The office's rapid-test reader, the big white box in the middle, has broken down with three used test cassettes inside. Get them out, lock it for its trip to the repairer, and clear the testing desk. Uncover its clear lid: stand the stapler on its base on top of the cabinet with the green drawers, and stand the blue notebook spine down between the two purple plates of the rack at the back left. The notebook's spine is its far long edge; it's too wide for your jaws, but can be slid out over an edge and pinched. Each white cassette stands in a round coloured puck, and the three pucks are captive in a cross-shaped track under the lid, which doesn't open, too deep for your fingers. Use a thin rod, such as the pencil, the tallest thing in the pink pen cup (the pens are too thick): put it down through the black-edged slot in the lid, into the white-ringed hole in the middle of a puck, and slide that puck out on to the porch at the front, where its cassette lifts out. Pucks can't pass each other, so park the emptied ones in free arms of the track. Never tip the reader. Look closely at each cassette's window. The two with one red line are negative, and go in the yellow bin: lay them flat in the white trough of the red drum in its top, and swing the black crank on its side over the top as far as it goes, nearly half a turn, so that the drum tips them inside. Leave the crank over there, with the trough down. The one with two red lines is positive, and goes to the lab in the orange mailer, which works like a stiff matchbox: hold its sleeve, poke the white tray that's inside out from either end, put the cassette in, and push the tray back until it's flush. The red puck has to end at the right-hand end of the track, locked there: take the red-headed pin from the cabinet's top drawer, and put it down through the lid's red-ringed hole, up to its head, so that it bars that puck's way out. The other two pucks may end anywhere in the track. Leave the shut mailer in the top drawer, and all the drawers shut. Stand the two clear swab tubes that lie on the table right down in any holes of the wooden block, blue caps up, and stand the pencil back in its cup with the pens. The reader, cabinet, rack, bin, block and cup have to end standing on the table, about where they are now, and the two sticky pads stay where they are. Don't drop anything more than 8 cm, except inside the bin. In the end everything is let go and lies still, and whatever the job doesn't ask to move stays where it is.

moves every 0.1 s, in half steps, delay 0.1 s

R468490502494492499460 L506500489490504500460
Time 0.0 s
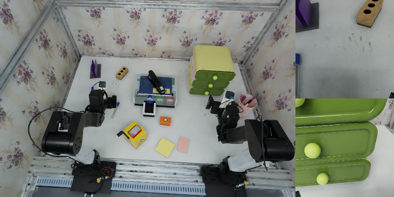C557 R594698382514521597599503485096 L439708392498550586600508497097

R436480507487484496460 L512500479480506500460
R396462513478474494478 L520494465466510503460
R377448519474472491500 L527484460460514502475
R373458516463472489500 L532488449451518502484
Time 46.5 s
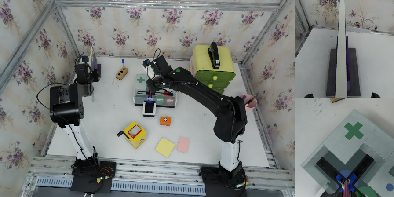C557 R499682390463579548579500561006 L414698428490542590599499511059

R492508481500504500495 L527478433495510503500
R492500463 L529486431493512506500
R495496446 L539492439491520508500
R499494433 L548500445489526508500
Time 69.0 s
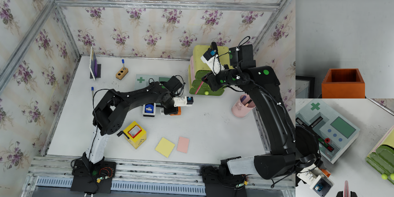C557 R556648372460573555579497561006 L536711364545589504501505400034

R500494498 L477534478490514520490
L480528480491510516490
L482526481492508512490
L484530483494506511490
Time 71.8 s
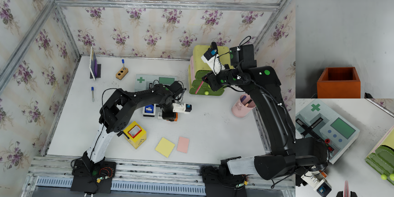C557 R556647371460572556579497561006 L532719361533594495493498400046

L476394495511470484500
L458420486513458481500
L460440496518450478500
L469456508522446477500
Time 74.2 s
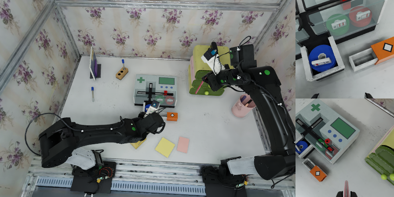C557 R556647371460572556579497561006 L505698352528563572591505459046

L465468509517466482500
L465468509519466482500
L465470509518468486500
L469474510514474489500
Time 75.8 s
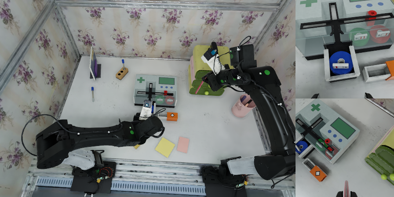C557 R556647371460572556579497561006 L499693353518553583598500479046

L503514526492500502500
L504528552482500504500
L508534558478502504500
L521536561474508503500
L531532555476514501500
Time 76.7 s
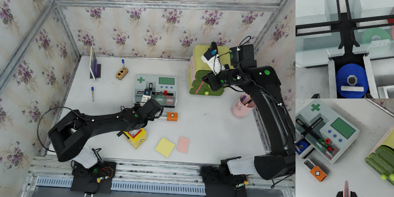C557 R556647371460572556579497561006 L497702368513566574598500482046

L522532510495510497500
L518534511496506499500
L512534510496506499500
L509528506496506501500
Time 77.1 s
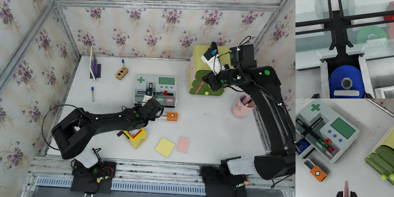C557 R556647371460572556579497561006 L500704369516567573598499480046

L507526507496506501500
L509528506496506501500
L509534506494504501500
L507534505494504501500
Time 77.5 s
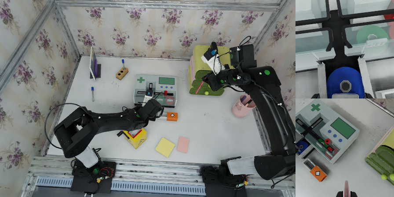C557 R556647371460572556579497561006 L500706370516566573598499479046

L507528503494504501500
L507520503496504499500
L507518503496504499500
L504518501496504501500
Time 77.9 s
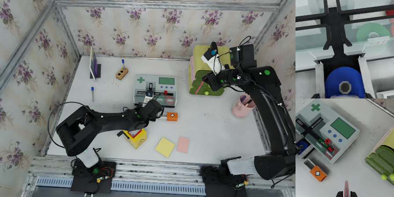C557 R556647371460572556579497561006 L500708370516566573598499479046

L504520501494504501500
L502518500494504501500
L502510500
L504502499
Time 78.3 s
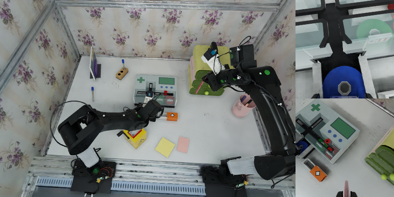C557 R556647371460572556579497561006 L500710370517568572598499479046

hold
hold
hold
L500500500500500500460
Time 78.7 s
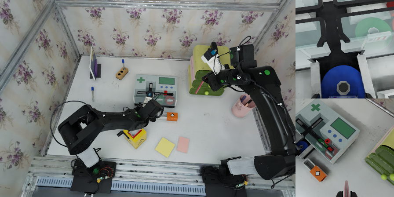C557 R556647371460572556579497561006 L501710370517568571597498478046

L500500500502500500460
L500498500502500500471
L500498500502500500471
L500500500500500500471
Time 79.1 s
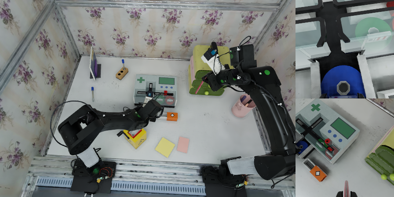C557 R556647371460572556579497561006 L501710370517568571597499478030

L500478500
L500458500
L499430494499508506490
L496404489498514511490
L496412489500514508490
L490438480495522517490
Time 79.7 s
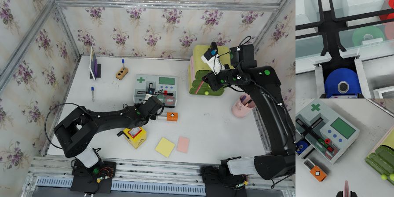C557 R556647371460572556579497561006 L501702370518568571597501474030

L483472469489530527490
L480482463487538535490
L482474463488542533490
L485466464490544533490
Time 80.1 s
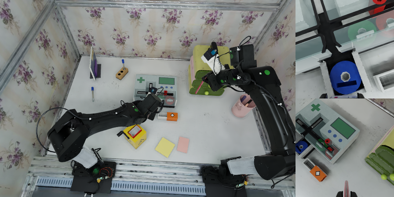C557 R556647371460572556579497561006 L500699366519574565591511461030

L485466464490546533490
L485468464490546533490
L482470463490546533490
L484470460490546533490
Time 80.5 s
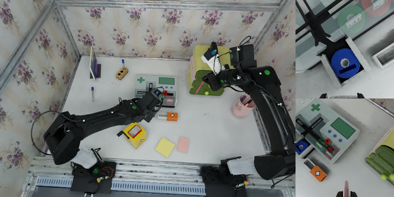C557 R556647371460572556579497561006 L498697362520580557578522442030

L483470458490546533490
L483468458490546533490
L483468456488548533490
L483468456488548533490
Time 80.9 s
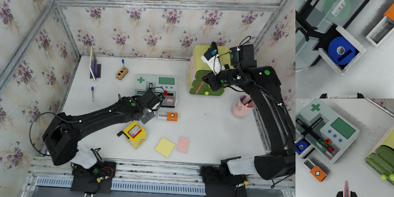C557 R556647371460572556579497561006 L497695357517585549559531426030

L481470455488546533490
L478474453488546533490
L480478451487548535490
L480478451487548535490
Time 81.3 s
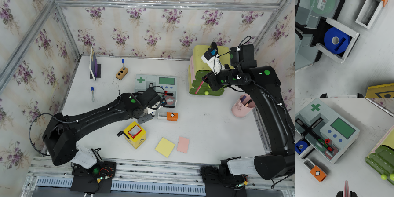C557 R556647371460572556579497561006 L494692353513590543537535414030

L480480453487548535490
L478486451485546538490
L478490451485546538490
R471512500 L479492455485542536490
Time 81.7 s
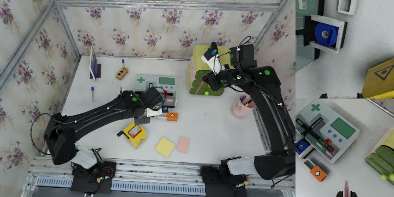C557 R556647371460572556579497561006 L493689348508593537511536407030

R445522499498500502495 L478492462488536531490
R422534499 L479492466489532527490
R442532504 L482492471490524522490
R445532511500510502495 L484492471490524520490
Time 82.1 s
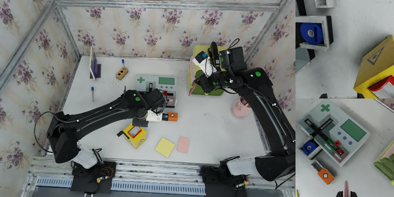C557 R547650369457573553576498565006 L491689344501595531491531406030

R442530516500512502495 L484492471490524522490
R430540516498510500495 L482492469491528524490
R444536515498510500495 L482492473492522520490
R447540519498512500495 L481492475494522520490
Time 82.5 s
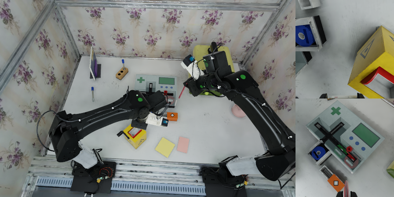C557 R535653368455573552575500566006 L490689341497596528477527407030

R444538517500512500495 L481492475494522522490
R427542515500510500495 L480492473493526526490
R442538514500510500495 L483492477494520522490
R444540517500512500495 L479492478494522522490
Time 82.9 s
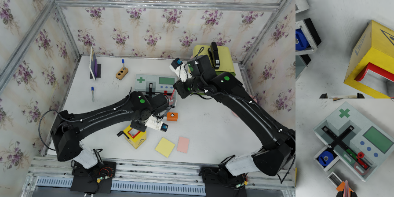C557 R525658368455573551575500566006 L489690338493596527465523409030

R442538518500512502495 L477492476493522524490
R428542517500512502495 L478494474493526526490
R441536512500510502495 L479492478495522524490
R443536520500510498495 L476494474493526526490
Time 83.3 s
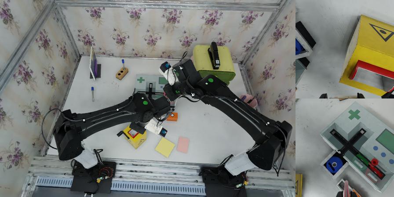C557 R514664368456574550576502565006 L488690336488596526454518413031

R444532528500512498495 L474494473492530530490
R451526528500510498495 L474494475491526528490
R454528524500508498495 L474496473492528530490
R464526522502508498495 L472496473492528530490
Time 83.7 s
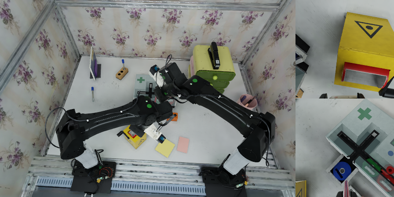C557 R506670369458577548577502564006 L487691333482595525441510420031

R467522521502510498495 L472494473493528528490
R471526518504508499495 L474494481495520524490
R478526515504508499495 L473492487495510517490
R485522515504508501495 L473492489495506515490
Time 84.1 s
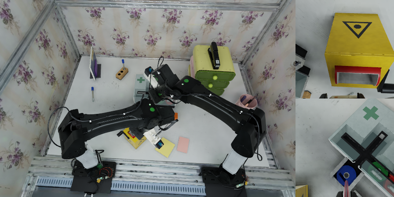C557 R501673371459578547577502564006 L487692331478594526432505427031

R491526514504508499495 L475492489496504513490
R492534512502506498495 L475492489496502513490
R494540509501506496495 L475492489496502513490
R498538509499506494495 L478494490496500511490
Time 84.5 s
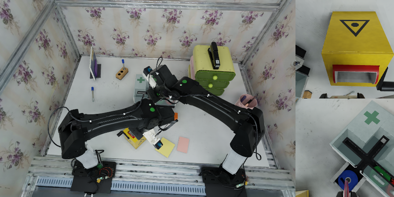C557 R499674372458577549578503563006 L486692331477594526431503428031

R498538509499506494495 L484494493498500509490
R498536509499506494495 L493496495
R500532508501506496495 L498496498
R502528508501506496495
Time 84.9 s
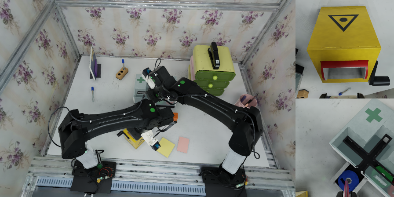C557 R499676372459577548578502563006 L483691330472593525430498428031

R501524506501506496495 L502498502
R501522506501504496495
R501522506501504496495
R501522506501504496495
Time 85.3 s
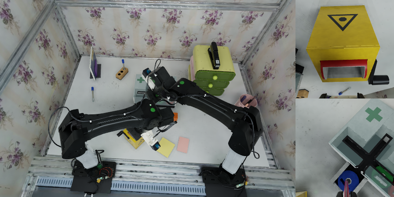C557 R499677372459577548578502563006 L483691330472593525430498429031

R501520504499504496495
R501514504
R500506502
hold
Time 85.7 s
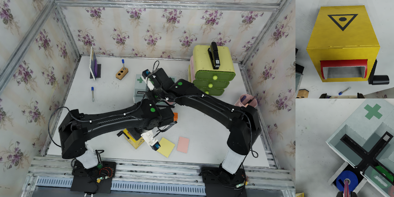C557 R499680373461578549579501562006 L483691330472593525430498429031

hold
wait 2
R500508500 L502512500
R498516502498500498495 L502526500
R496526503497500496495 L500540498500498498490
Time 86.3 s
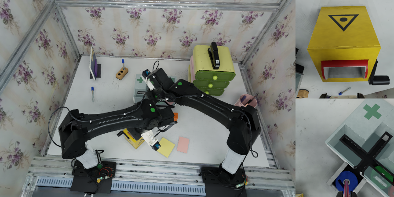C557 R499680373461578549579501561006 L484691330473593525430499428031

R495530505495500495495 L495548495
R498524509 L495536495
R500514512500500498495 L500522498
R503498524506498499495 L502512498
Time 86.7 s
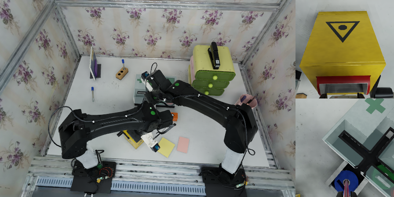C557 R498684373463580547579500561006 L483696330472593525431499428031

R505494536508498500495 L497510496
R505496546508498498495 L495508495
R509500555504498497495 L493508495
R508500560 L495506495
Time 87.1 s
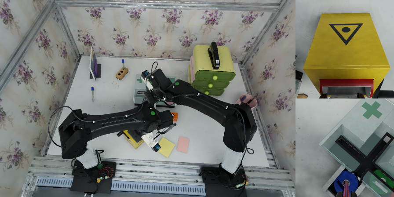C557 R498684377463579549579499561006 L484697330473593525431500428031

R508500558497496496495 L497504496
R507502554495494497495
R508502549493492497495
R509502545493492497495
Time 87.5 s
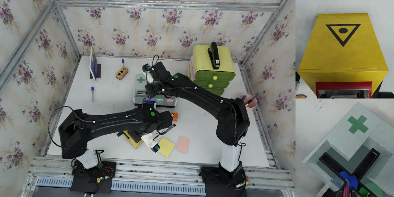C557 R499684387464578551580499560006 L483698330472593525431499428031

R509502543493492497495
R509504543493494495495
R509504543491494496495
R509502545491494498495
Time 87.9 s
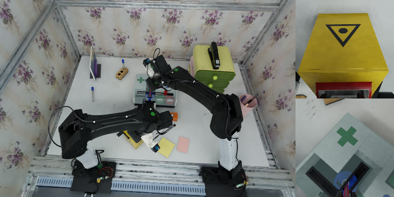C557 R499684396464579550580499560006 L483698330472593525431499428031

R510502547493494497495
R509502537494494499495
R508500529496494499495
R505498515496494499495
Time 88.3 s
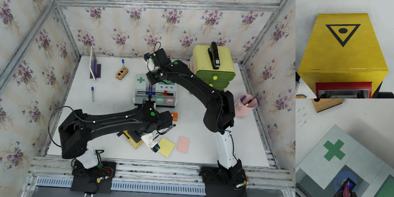C557 R500684404464579550581500559006 L483698330472593525431499428031

R504498511498494498495
R501496504498494500495
R500494500
R499482496502494502495
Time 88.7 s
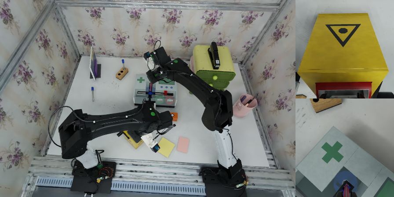C557 R500684405464580549580500559006 L483698330473593525431499428031

R501470494505494503495
R504462489505494503495
R507452486505494505495
R509442484505496503495
R509432482503496504495
R506424480505496505495
R504418479507498507495
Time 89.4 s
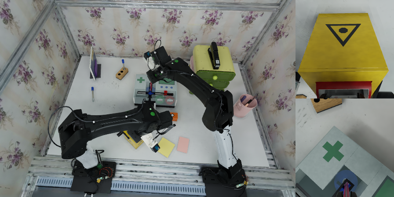C557 R500682405464579549580500560006 L483697330473593525431499428031

R502430461507498507495
R500436447507498507495
R500444451507498507495
R500450457507500507495
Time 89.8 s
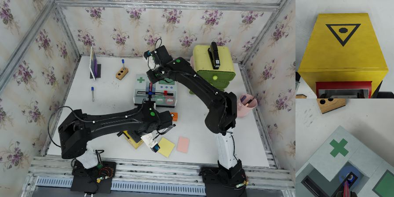C557 R500678400463579549580500560006 L483697330473593525431499428031

R502458469507502507495
R504464469505502505495
R502462471505500505495
R503458475506500507495
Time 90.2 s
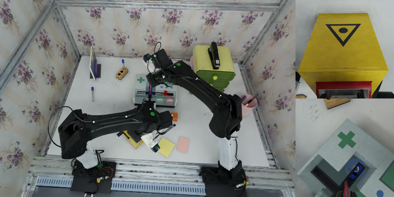C557 R500678394463579549580500560006 L483697330473593525431499428031

R505456483507500507495
R505458483507500505495
R502460481505498505495
R503464477505498505495
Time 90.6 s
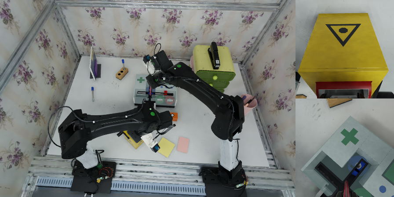C557 R500677392463579549580500561006 L483697330473593525431499428031

R504464479505498505495
R505462483505498505495
R502460491505500505495
R505462493505500505495
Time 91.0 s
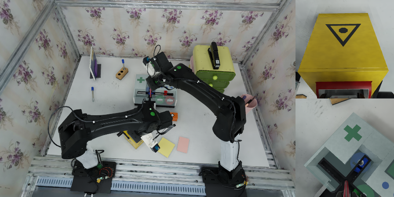C557 R500677390463579548579500561006 L483697330473593525431499428031

R505462495505500505495
R505462493505500505495
R503464495505500505495
R503474495
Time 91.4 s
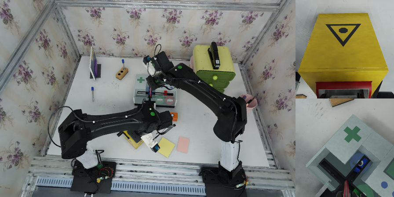C557 R500675389462578549579500561006 L483697330473593525431499428031

R502488498
hold
hold
hold
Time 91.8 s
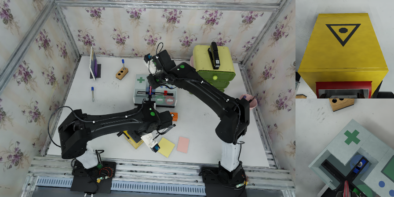C557 R500672389461577550579501561006 L483697330473593525431499428031

hold
hold
L500500500500500502514
L500500500500500502510
L500500500500498500509
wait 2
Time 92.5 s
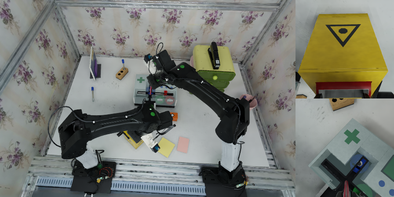C557 R500672389461577550579501561006 L483697329473593525431499428041

hold
R509504502 L498470500
R521506504500498500495 L498440500
R524506505 L500432502
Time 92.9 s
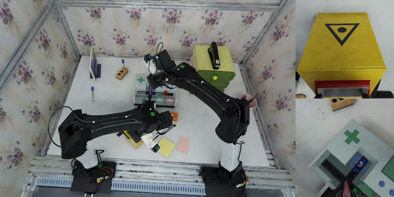C557 R500672389461577550579501561006 L483696329472593525431499428041

R539510500 L498452500
R551506500504496501495 L489480496
R540498498505494503495 L489492496
R535494499507494505495 L496494499
